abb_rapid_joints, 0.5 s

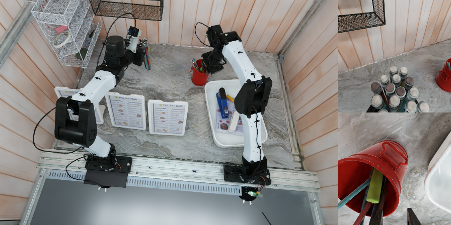R joints 22 135 135 -78 -4 80, 463 -107 135, 17 16 -97, -83 -51 -23, 28. L joints -7 85 61 5 18 5, 459 196 259, 85 -41 -33, -43 -90 1, 31. Camera -188 38 921, 46 2 -89, 8 -100 2
T_ROB_R: MoveAbsJ [21.9,134.8,135.5,-77.8,-4.0,79.9], vmax, fine, tool0;
T_ROB_R: g_MoveTo 28.1;
T_ROB_L: MoveAbsJ [-6.6,85.0,61.0,4.8,17.8,4.7], vmax, fine, tool0;
T_ROB_L: g_MoveTo 30.9;

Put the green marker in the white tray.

T_ROB_R: MoveAbsJ [22.3,139.4,144.4,-77.8,-3.8,85.0], vmax, fine, tool0;
T_ROB_R: g_MoveTo 28.6;
T_ROB_L: g_MoveTo 0.0;
